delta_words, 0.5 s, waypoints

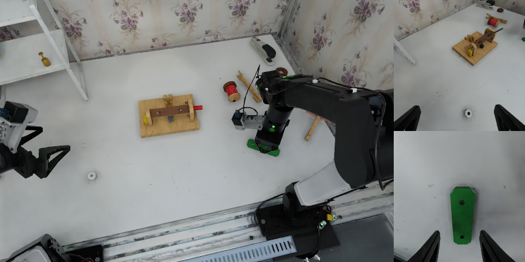R 213 674 385, 1 100 -2, 41 1 91, 51. L -337 504 296, 46 53 72, 84 1 -54, 92. Camera 712, 0 84 54, 100 0 0

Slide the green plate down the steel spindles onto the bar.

R left 1 down 18 away 5 tipaway 1 open 1 L down 1 tipaway 0 close 1
